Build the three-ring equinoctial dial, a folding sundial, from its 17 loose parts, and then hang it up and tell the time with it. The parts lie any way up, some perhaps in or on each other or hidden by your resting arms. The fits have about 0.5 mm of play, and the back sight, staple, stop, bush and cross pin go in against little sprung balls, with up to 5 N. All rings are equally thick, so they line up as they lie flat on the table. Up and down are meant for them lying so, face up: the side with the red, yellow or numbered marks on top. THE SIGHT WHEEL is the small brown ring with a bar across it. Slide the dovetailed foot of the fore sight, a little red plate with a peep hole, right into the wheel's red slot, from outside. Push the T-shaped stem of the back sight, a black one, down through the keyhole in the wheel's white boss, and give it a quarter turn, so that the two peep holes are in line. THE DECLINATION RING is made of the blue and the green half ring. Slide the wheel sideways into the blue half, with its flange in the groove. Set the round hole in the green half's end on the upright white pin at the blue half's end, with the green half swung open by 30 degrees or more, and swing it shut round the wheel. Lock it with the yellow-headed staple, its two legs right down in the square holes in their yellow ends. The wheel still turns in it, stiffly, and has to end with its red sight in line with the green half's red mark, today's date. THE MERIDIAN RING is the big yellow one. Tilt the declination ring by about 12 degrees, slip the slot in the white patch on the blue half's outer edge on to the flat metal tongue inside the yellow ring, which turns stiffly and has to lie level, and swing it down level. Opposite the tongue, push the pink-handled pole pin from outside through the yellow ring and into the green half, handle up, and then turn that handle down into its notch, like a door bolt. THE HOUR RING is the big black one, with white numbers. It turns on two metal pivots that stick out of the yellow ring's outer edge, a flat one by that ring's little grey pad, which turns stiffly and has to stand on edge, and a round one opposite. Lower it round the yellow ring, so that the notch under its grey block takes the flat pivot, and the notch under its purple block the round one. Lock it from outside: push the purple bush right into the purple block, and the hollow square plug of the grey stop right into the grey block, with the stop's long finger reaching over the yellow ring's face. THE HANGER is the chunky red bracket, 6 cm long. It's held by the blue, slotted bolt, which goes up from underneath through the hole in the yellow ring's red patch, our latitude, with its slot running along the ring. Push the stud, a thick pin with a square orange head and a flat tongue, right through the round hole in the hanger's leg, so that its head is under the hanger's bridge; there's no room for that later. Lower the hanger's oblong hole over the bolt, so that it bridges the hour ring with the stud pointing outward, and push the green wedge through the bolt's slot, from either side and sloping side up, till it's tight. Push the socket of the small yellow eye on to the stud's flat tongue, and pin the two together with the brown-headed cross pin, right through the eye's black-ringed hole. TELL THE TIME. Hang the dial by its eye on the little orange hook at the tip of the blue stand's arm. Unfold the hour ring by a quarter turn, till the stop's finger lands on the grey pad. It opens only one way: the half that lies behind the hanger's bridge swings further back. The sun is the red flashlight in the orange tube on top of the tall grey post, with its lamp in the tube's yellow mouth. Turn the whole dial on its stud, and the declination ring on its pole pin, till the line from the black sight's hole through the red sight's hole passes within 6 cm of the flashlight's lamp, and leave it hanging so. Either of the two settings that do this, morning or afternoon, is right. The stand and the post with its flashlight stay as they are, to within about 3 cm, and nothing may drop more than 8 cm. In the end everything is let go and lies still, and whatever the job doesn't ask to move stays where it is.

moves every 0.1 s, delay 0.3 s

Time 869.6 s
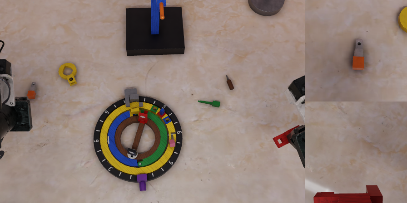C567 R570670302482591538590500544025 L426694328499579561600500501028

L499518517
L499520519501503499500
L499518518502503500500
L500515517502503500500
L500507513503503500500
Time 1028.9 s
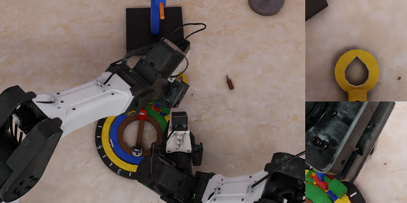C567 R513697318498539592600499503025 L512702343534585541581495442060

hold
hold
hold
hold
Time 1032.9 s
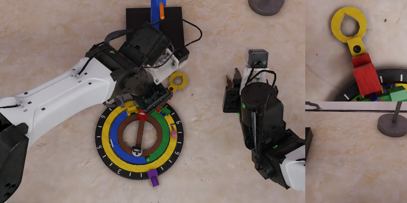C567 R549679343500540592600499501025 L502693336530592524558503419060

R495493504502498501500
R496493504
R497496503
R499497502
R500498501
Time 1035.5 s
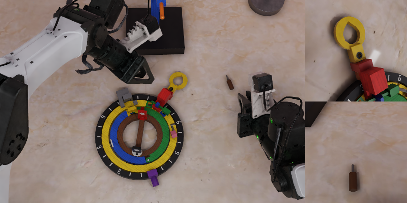C567 R553696335477547585596500526019 L497693343562578490552450431030

R500507495 L498514493487502494500
R499502498 L499513493487502494500
R500501499 L500512493489502495500
R500501499 L500512491491502497500
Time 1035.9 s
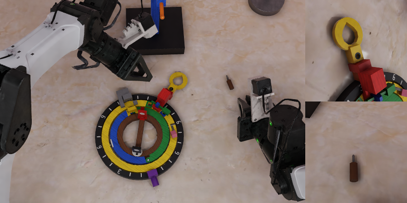C567 R554699334476550584596500527019 L497693345568572484547441435030

L500512490492502499500
L502512491493502499500
L502512492494502499500
L501513492494502499500
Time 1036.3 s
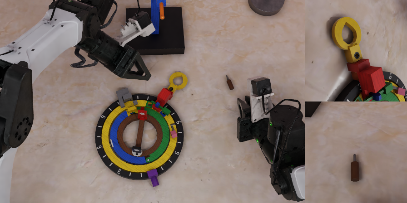C567 R553699333476550583596500528019 L496693345570568481545436438030

L501512492495501500500
L501507494496501500500
L501502496
L501501497
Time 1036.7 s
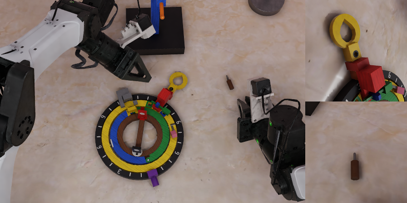C567 R554700333476550583596500528019 L496695344571567478544434439030

L501501498
hold
hold
hold
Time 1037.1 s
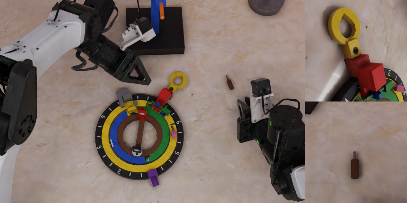C567 R554700333476551583596500528019 L496696343571566476544432441030

R498502508
R495505515502500500500
R493510522
R492510528503499501500
R492505529504500501500
R492502528505499502500
R494498520504500501500
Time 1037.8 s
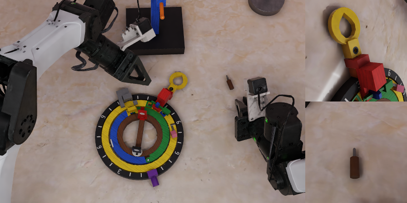C567 R553704335476553581596500528019 L496696343571566476544432441030

R495500515503500501500
R496501513
R496503514
R496504514
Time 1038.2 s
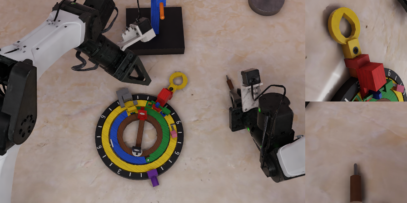C567 R551706342475552582596500529019 L496696343571566476544432441030

R497502511
R497502510
R497503510
R497502510
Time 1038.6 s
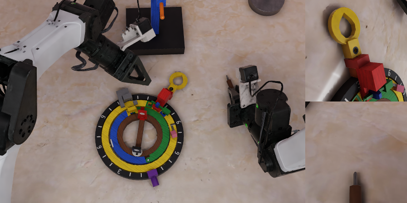C567 R550707344475552582596500529019 L496696343571566476544432441030

R497503511
R497503511
R497503509
R498502507
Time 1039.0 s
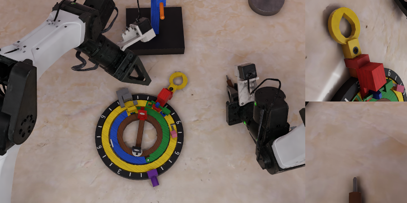C567 R550708346475552582596500529019 L496696343571566476544432441030

R499501505
R499501505
R499501505
R499501505
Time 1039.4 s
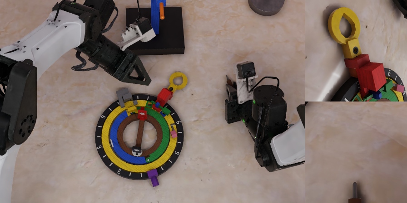C567 R549709347475551582596500529019 L496696343571566476544432441030

R499501504
R499501502
hold
hold
hold
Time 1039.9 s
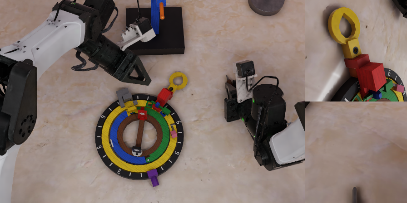C567 R549709348475550583596500529019 L496696343571566476544432441030

hold
R500501500500500500482
R500501500500500500482
R501501500500500500491
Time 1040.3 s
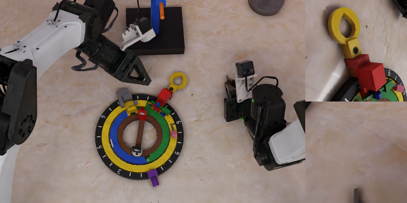C567 R549709349475550583596500529019 L496696343571566476544432441030

R501501499499500500491
R501501499499500500491
R501498498498500500491
R501495496497500499491
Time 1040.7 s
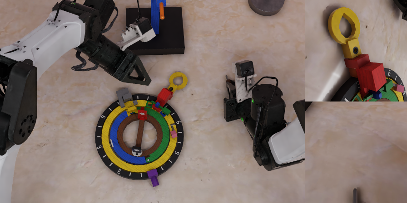C567 R549709349475550583596500529010 L496696343571566476544432441030

R501484496496500500491
R500474496497501502491
R496474498494502506491
R493482498491502509491
R489493496485503512491
R487499492481504515491
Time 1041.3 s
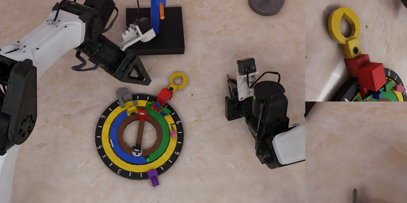C567 R549704348475551582596501528010 L496696343571566476544432441030

R484498491480505517491
R483495492479506518491
R483495492479507518491
R483494491479507518491
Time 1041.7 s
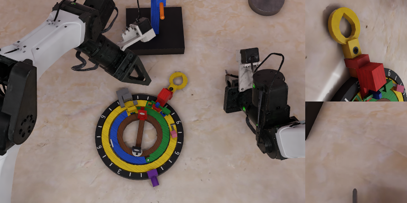C567 R546701349473558577596515523010 L496696343571566476544432441030

R484495490478508518491
R484494490478508517491
R483492491478509516491
R483492490478509516491
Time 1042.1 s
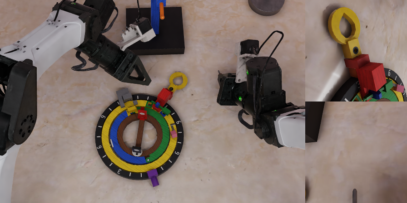C567 R542701349468566568594534511010 L496696343571566476544432441030

R484494489477510515491
R485497488476510514491
R485499488475511513491
R485502487474511512491
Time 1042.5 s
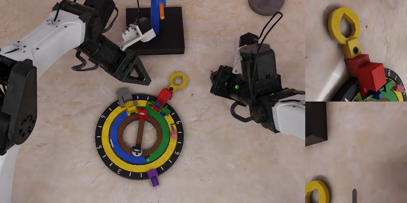C567 R537698349463573558587549494010 L496696343571566476544432441030

R485503486474511512491
R486503486474512511491
R486501486474512510491
R486500487474513510491
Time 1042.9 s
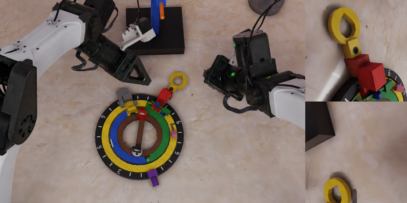C567 R532696349459578548578557474010 L496696343571566476544432441030

R486500486474513509491
R487500485473513508491
R487500485473513507491
R487499485473514507491
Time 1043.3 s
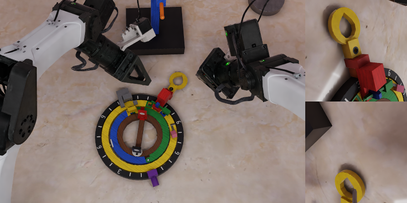C567 R528696348456582536567557453010 L496696343571566476544432441030

R487499484473514506491
R488500484472514505491
R488500484472514504491
R488499484472515504491
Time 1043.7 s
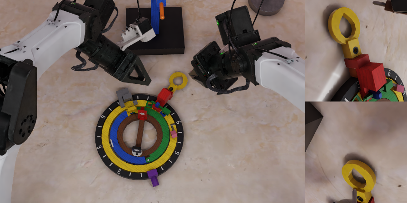C567 R524695348454585524555549433010 L496696343571566476544432441030

R489499482472515503491
R489498482472515502491
R489498483472515501491
R489498483471515501491
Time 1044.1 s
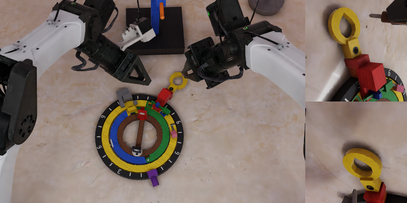C567 R519694348452586513542536417010 L496696343571566476544432441030

R490498484474514501491
R491498485476512501491
R494504484481509500491
R497508485485506500491
